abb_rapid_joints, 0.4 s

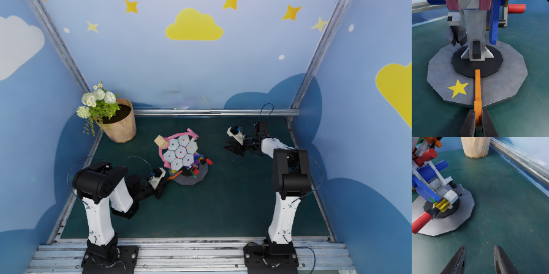R joints 0 117 77 -15 -58 -50, 460 -163 123, 31 85 -43, 94 -35 -1, 30. L joints -17 117 16 78 30 12, 316 123 29, 63 -70 -33, -74 -67 0, 8. Camera -122 -54 889, 63 0 -77, 0 -100 0
T_ROB_R: MoveAbsJ [0.0,117.3,77.2,-15.2,-57.9,-49.9], vmax, fine, tool0;
T_ROB_R: g_MoveTo 30.1;
T_ROB_L: MoveAbsJ [-16.7,117.1,16.0,77.9,29.5,11.6], vmax, fine, tool0;
T_ROB_L: g_MoveTo 8.2;

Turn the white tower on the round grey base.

T_ROB_R: g_MoveTo 29.6;
T_ROB_L: MoveAbsJ [-6.2,115.5,27.0,52.3,51.7,27.8], vmax, fine, tool0;
T_ROB_L: g_MoveTo 0.0;
